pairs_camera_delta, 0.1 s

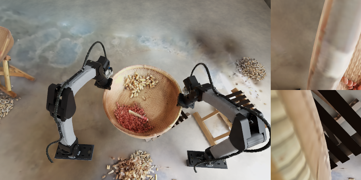R 273 96 903, -26 40 88, 92 38 10, 11. L -177 -10 942, 18 45 87, 95 15 -28, 16. Camera 1202, 1 -51 -86

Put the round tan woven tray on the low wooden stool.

R: position x=+30 y=-11 z=-15 rotation rx=+4.0 ry=-2.2 rz=-2.7 grip=-11 | L: position x=+29 y=-13 z=-5 rotation rx=+4.5 ry=-2.9 rz=+1.0 grip=-16
